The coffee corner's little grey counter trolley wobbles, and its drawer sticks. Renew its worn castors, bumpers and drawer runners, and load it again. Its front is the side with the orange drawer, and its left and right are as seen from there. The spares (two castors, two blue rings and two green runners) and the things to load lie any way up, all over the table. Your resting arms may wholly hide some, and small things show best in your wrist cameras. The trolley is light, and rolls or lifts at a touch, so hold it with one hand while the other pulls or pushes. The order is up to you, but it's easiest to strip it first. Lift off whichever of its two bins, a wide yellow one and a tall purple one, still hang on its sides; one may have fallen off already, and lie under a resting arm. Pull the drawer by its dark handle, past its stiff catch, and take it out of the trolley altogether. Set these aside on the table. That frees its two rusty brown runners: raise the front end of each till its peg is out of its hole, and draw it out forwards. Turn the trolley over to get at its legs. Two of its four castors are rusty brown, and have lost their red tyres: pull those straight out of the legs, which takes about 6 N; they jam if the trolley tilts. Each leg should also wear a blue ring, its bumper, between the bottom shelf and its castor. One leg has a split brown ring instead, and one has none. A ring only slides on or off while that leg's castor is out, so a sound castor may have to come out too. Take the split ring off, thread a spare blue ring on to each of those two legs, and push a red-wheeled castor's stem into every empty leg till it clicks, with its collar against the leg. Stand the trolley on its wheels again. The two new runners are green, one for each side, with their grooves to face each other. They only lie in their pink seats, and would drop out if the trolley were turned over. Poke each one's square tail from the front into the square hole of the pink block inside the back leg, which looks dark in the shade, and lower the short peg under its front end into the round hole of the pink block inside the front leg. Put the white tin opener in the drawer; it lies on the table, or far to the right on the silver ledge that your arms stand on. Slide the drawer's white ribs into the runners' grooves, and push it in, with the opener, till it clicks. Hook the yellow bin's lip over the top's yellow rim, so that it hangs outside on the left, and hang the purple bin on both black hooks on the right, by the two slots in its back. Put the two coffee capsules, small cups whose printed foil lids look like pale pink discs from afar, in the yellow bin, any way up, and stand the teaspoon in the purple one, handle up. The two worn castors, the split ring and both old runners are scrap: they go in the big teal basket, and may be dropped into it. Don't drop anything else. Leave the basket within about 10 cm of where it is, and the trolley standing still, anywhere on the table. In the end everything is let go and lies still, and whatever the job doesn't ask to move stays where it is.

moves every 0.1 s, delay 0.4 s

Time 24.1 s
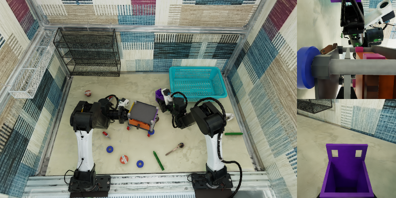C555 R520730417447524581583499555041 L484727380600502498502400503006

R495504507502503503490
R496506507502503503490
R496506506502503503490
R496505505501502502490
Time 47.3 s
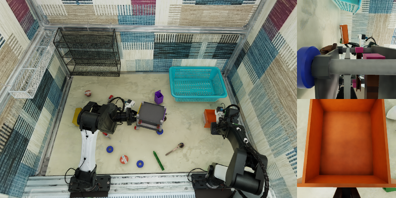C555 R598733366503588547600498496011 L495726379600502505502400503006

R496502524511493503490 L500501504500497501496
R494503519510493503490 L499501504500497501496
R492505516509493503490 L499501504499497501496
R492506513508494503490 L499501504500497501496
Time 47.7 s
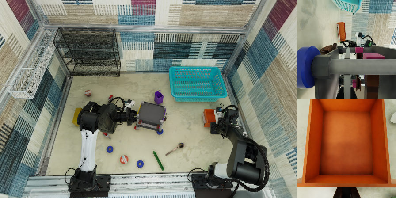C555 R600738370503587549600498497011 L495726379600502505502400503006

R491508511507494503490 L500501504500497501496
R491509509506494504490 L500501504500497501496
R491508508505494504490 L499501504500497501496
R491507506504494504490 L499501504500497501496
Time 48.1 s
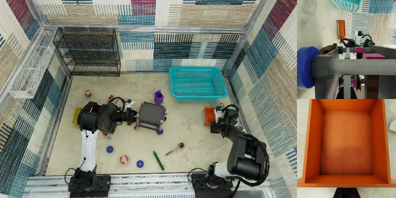C555 R601740372503585552600497498011 L495726379600502505502400503006

R490506505503494504490 L499501504500497501496
R490505504503494504490 L500501504500497501496
R490505504503494504490 L500501504499497501496
R490505504503494504490 L499501504500497501496
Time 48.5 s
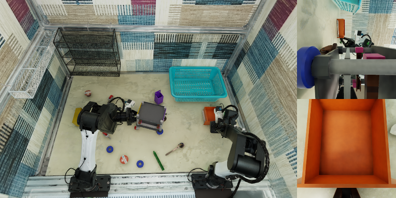C555 R601741374503584554600497498011 L495726379600502505502400503006

R491505503503495503490 L499501504500497501496
R491503502502495503490 L499501504500497501496
R493503500501497502490 L500501504500497501496
R495502500 L500501504500497501496
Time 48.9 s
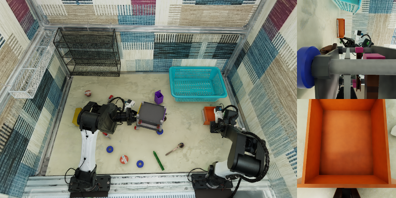C555 R601741374502583555600498499011 L495726379600502505502400503006

R496502498 L499501504500497501496
R497502498 L499501504499497501496
R497502498 L499501504500497501496
R497502498 L500501504500497501496
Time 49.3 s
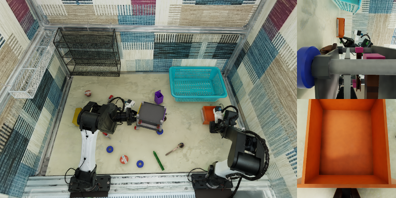C555 R600741375499582558600500502011 L495726379600502505502400503006

R497502498 L500501504500497501496
R497502498 L499501504500497501496
R498502498 L499501504500497501496
R498502498 L499501504499497501496
R499502498 L500501504500497501496
R499501498 L500501504500497501496
R499501498 L499501504500497501496
R499502498 L499501504500497501496
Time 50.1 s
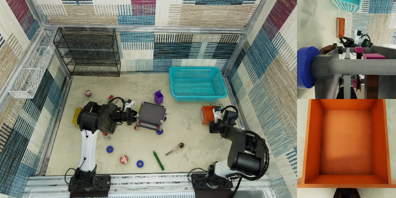C555 R599741375499582558600500503011 L495726379600502505502400503006

R499501498 L499501504500497501496
R499501498 L500501504500497501496
R500501498 L500501504500497501496
R500501498 L499501504500497501496
R500501498 L499501504500497501496
L499501504500497501496
R500501499499500500514 L500501504500497501496
R500501499499500500514 L500501504500497501496
R500500499499500500512 L499501504500497501496
R500500500500500500500 L499501504500497501496
R500500500 L499501504500497501496
L500501504500497501496
L500501504500497501496
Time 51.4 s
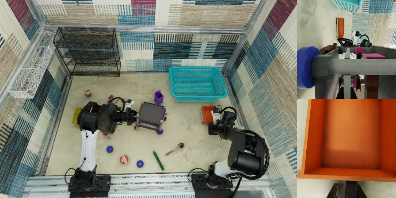C555 R597744372497584554600502504023 L495726379600502505502400503006

L499501504500497501496
L499501504500497501496
L499501504500497501496
R500500500 L500501504500497501496
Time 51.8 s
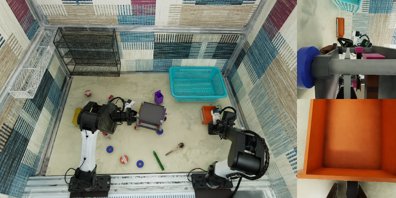C555 R597744372496584554600502504023 L495726379600502505502400503006

R500500499499500500500 L500501504500497501496
L499501504500497501496
L499501504500497501496
L499501504500497501496
L500501504500497501496
L500501504500497501496
L499501504500497501496
L499501504500497501496
L499501504500497501496
L500501504500497501496
L500501504500497501496
L499501504500497501496
L499501504500497501496
L499501504500497501496
L500501504500497501496
R502496500 L500501504500497501496
R505493499 L499501504500497501496
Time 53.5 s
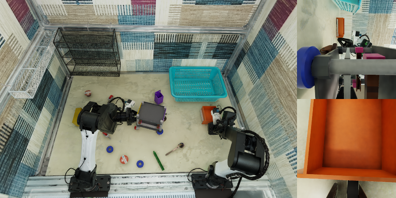C555 R597744372496585553600502504023 L495726379600502505502400503006

R505486494 L499501504500497501496
R505479491 L499501504500497501496
R503470491504500499500 L500501504500497501496
R502462495507501498500 L500501504500497501496
R491461497508504498500 L499501504500497501496
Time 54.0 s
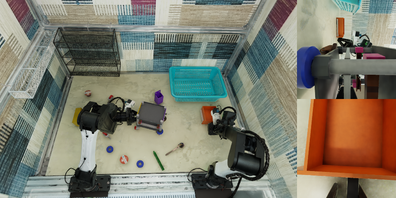C555 R596744370495586550600503505023 L495726379600502505502400503006

R481465497508509498500 L499501504500497501496
R474469497507513497500 L499501504500497501496
R486478501507513497500 L500501504500497501496
R490481498506517497500 L500501504500497501496
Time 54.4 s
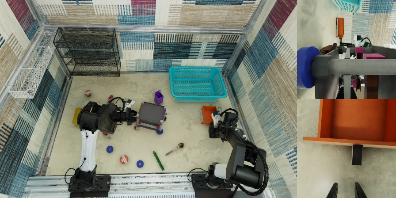C555 R594738362494589546600505504023 L495726379600502505502400503006

R488481497505520498500 L499501504500497501496
R477476496507520498500 L499501504500497501496
R488476503509519498500 L499501504500497501496
R489473506510521498500 L500501504500497501496
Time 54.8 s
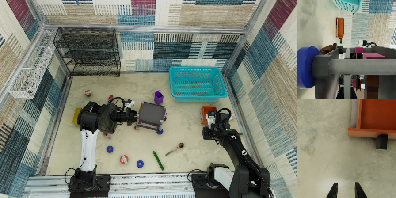C555 R584733357497589545600503499023 L495726379600502505502400503006

R485468508511523499500 L500501504500497501496
R473463507513522500500 L499501504500497501496
R482468512513520501500 L499501504500497501496
R483472510512523501500 L499501504500497501496
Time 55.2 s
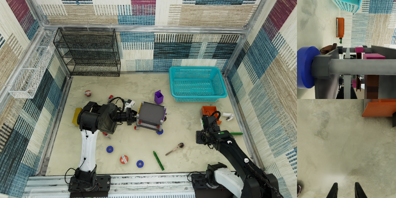C555 R576732349504592539600499491023 L495726379600502505502400503006

R479473507512524501500 L500501504500497501496
R466469504512522502500 L500501504500497501496
R475472510513520504500 L499501504500497501496
R476473509513521504500 L499501504499497501496
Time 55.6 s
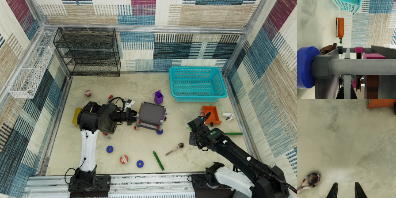C555 R568727345512592538598495481023 L495726379600502505502400503006

R473475505512521504500 L499501504500497501496
R461473501511519503500 L500501504500497501496
R470478506512517505500 L500501504500497501496
R471479506512517505500 L499501504500497501496
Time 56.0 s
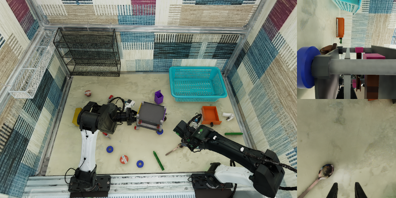C555 R559723342519591537595492469023 L495726379600502505502400503006

R469479503511517504500 L499501504500497501496
R457477500510515504500 L499501504500497501496
R466481504510513505500 L500501504500497501496
R468483506510512504500 L500501504500497501496
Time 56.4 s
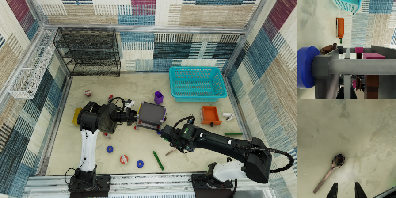C555 R550719338526590536591490459023 L495726379600502505502400503006

R466483506510510503500 L499501504500497501496
R454482505510508503500 L499501504500497501496
R464486507510507504500 L499501504500497501496
R467488516512502503500 L500501504500497501496
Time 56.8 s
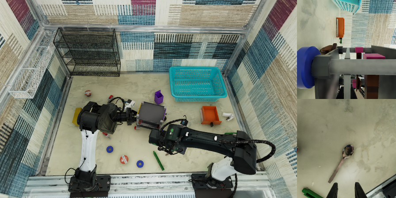C555 R540714335531588535586490450023 L495726379600502505502400503006

R466490524515497501500 L500501504499497501496
R463490527516494501500 L499501504500497501496
R466494533517489502500 L499501504500497501496
R474494536517487502500 L499501504500497501496
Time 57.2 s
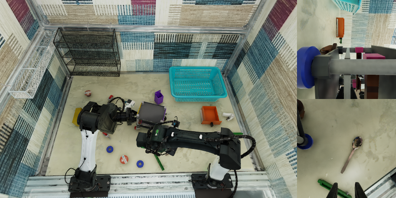C555 R529712334533587536584490446023 L495726379600502505502400503006

R476494538516486503500 L500501504500497501496
R479496533514489504500 L500501504500497501496
R481498532513491504500 L499501504500497501496
R483498531513492504500 L499501504500497501496
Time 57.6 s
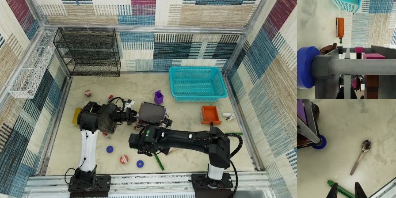C555 R522712338533583545588491453023 L495726379600502505502400503006

R483496530513492504500 L499501504500497501496
R483495528513493504500 L500501504500497501496
R483494527513493505500 L500501504500497501496
R484494527513494505500 L499501504500497501496
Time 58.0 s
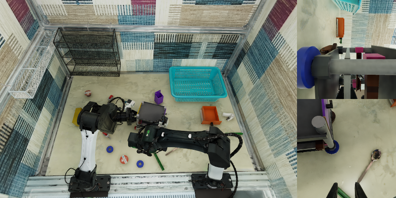C555 R519713343528580553592492462023 L495726379600502505502400503006

R485493527512495505500 L499501504500497501496
R486491526512496506500 L499501504500497501496
R487490523511498507500 L500501504500497501496
R489490520511499507500 L500501504500497501496
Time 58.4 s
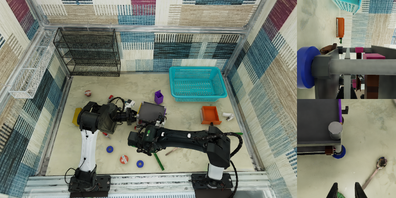C555 R517714345526578557595491469023 L495726379600502505502400503006

R489488518510500507500 L499501504499497501496
R490488517510500507500 L499501504500497501496
R490487517510501507500 L499501504500497501496
R490487517510501507500 L500501504500497501496
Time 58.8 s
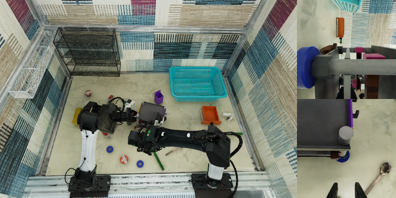C555 R516715347524577559596491473023 L495726379600502505502400503006

R492488515509501507500 L500501504500497501496
R492490511507501506500 L499501504500497501496
R494492507505500505500 L499501504500497501496
R496495503502500503500 L499501504500497501496
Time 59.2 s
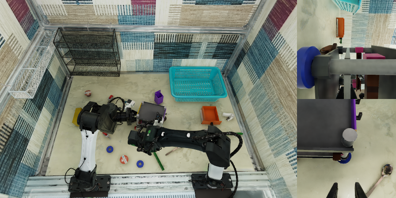C555 R516715349523575562596493473023 L495726379600502505502400503006

R498497501 L500501504500497501496
L500501504500497501496
L499501504500497501496
L499501504500497501496
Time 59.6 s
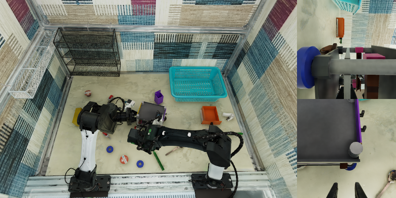C555 R514712352520573566596499472023 L495726379600502505502400503006

R501505504 L499501504500497501496
R502509509 L500501504500497501496
R502513511 L499501504500497501496
R502514509 L499501504500497501496
R500512504 L499501504500497501496
R499511503 L500501504500497501496
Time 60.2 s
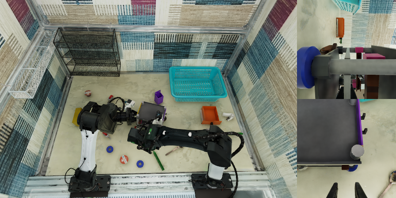C555 R514713353519572566596500472023 L495726379600502505502400503006

R499512503 L500501504500497501496
R501513504 L499501504500497501496
R501514504 L499501504500497501496
R501515504 L499501504500497501496
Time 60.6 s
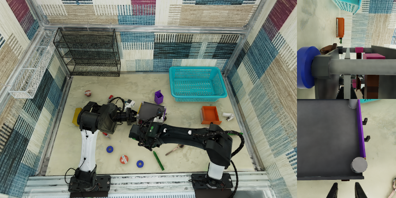C555 R514715356519572566596500472023 L495726379600502505502400503006

R500513502 L500501504500497501496
R500511500 L500501504500497501496
R500510498 L499501504500497501496
R500510497 L499501504500497501496
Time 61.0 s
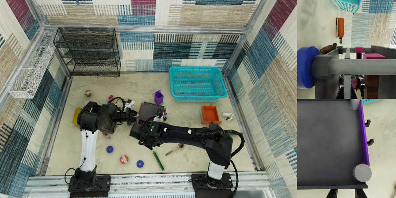C555 R515716358519572567596501472023 L495726379600502505502400503006

R500511497 L499501504500497501496
R500510497 L500501504500497501496
R500509497 L500501504500497501496
R500508498 L499501504499497501496
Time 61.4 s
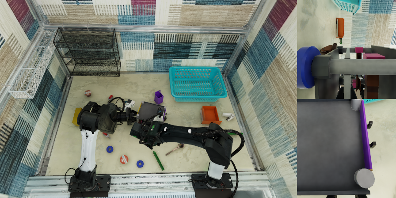C555 R515716359519572567596501472023 L495726379600502505502400503006

R499508498 L499501504500497501496
R499507498 L499501504500497501496
R499505498 L500501504500497501496
R500502499 L500501504500497501496
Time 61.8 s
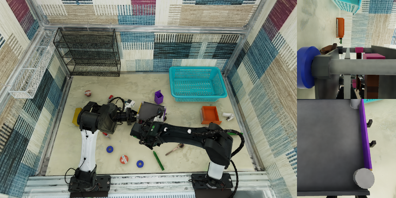C555 R515717359519572567596501472023 L495726379600502505502400503006

L499501504500497501496
L499501504500497501496
L499501504500497501496
R500499500500499500476 L500501504499497501496
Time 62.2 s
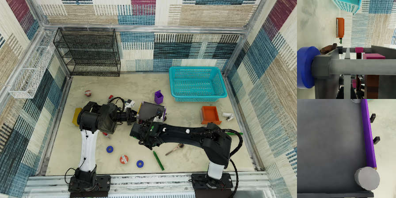C555 R515719358519573566596499472023 L495726379600502505502400503006

R500499500500499500476 L499501504500497501496
R500499500500500500490 L499501504500497501496
R500499500501500501490 L499501504500497501496
R500499500501500501490 L500501504500497501496
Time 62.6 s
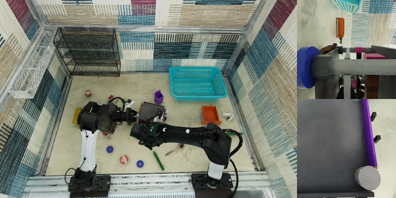C555 R515719358519573565596499473011 L495726379600502505502400503006

L500501504500497501496
L499501503
L499501503
L499501503
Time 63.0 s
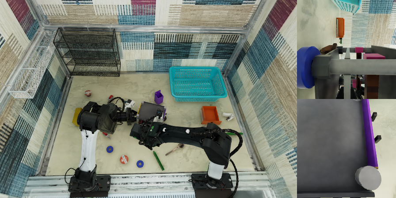C555 R515719358519573566596499473011 L495726379600502505502400503006

L499501503
L499501503
L499501503
L500501503
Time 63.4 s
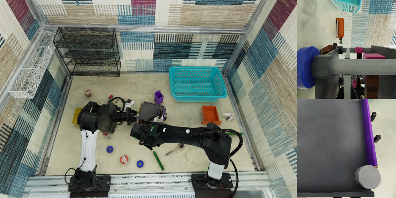C555 R515719358519573566596499473011 L495726379600502505502400503006

L500501503
L499501503
L499501503
L499501503
L499501503
R500497500497500501490 L499501503
R501495500495500501490 L499501503
R500493500493500502490 L500501503
R500491500492500502490 L500501503
R500491500491500502490 L499501503
R500491500490499502490 L499501503
R498492495492499501490 L499501503
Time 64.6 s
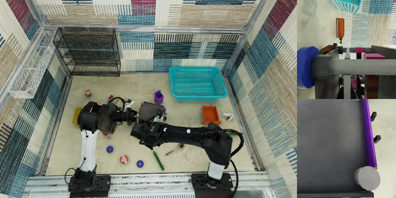C555 R515719358518574564596500473011 L495726379600502505502400503006

R496493490494499500490 L499501503
R494494485496500499490 L499501503
R494494483 L499501503
R489494475500502499490 L500501503
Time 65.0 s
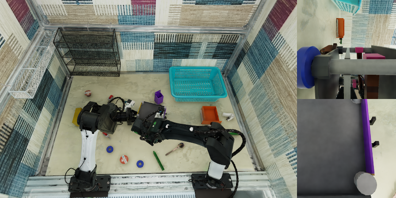C555 R515717359516579559596501472011 L495726379600502505502400503006

R486495471502503499490 L499501503
R483495468503503499490 L499501503
R483497468504504498490 L499501503
R482496469504505497490 L500501503
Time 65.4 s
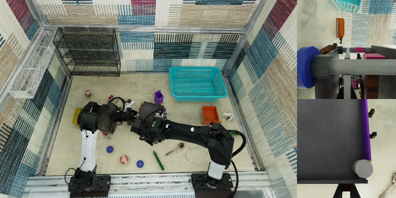C555 R514715354516582556596500473011 L495726379600502505502400503006

R481493468504505497490 L500501503
R486493478504504497490 L499501503
R501484477500504500490 L499501503
R513476474495504504490 L499501503
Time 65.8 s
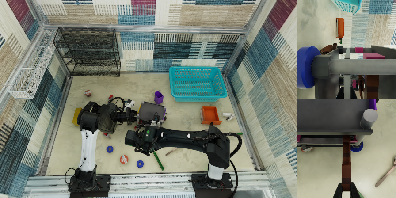C555 R507714342515582556596501473011 L495726379600502505502400503006

R522464468489503509490 L499501503
R527452463485502515490 L499501503
R534451477483503515490 L499501503
R538459492482504513490 L499501503
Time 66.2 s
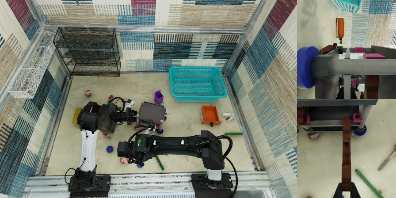C555 R504712333515583554596501471011 L495726379600502505502400503006

R532479513485505506490 L499501503
R525492528488504500490 L500501503
R517499534491501498490 L500501503
R507500523494498498490 L499501503
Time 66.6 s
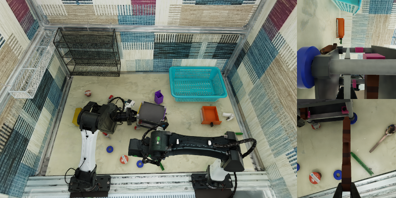C555 R512695326497591541593517467011 L495726379600502505502400503006

R504499525496497499490 L499501503
R503497530498498499490 L499501503
R506498540498499499490 L499501503
R503499533 L499501503
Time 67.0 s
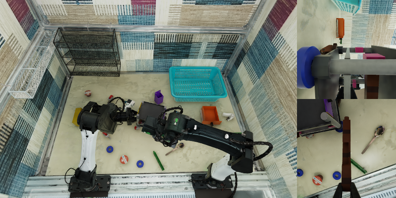C555 R521693336500595531589514456011 L495726379600502505502400503006

R503500532500498499490 L499501503
R504499534500498500490 L500501503
R508498542500500500490 L499501503
R504498535 L499501503
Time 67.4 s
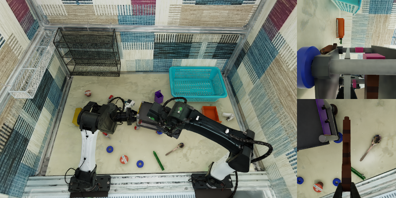C555 R526693346501596528587512453011 L495726379600502505502400503006

R505499533501498500490 L499501503
R508500535501498500490 L500501503
R513499542501500500490 L500501503
R508499535 L499501503
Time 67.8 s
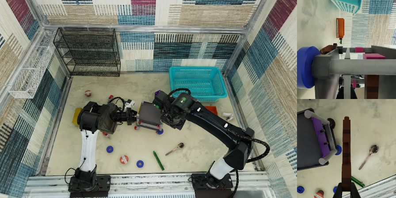C555 R531693355503597526586510450011 L495726379600502505502400503006

R507500534501498499490 L499501503
R509501536502498499490 L499501503
R514501543502500499490 L499501503
R511501535 L499501503
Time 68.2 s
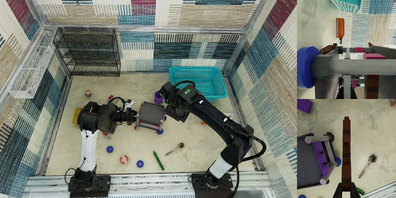C555 R537693365505597525584509447011 L495726379600502505502400503006

R510501536503499498490 L499501503
R512502538503499497490 L500501503
R516503545504500497490 L500501503
R513503537504500497490 L499501503
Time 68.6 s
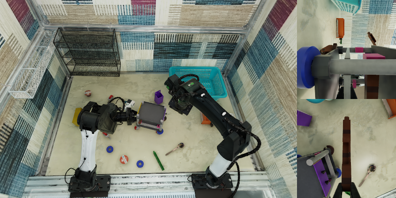C555 R542694374507597524583508445011 L495726379600502505502400503006

R510506538505499496490 L499501503
R509506542506500494490 L499501503
R512508552508501493490 L499501503
R512507543507501494490 L499501503
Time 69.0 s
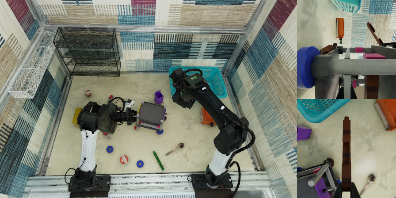C555 R548696382509597524582507443011 L495726379600502505502400503006

R510510543508501492490 L499501503
R506511546510501491490 L500501503
R505514554512502489490 L500501503
R504512544510502491490 L499501503
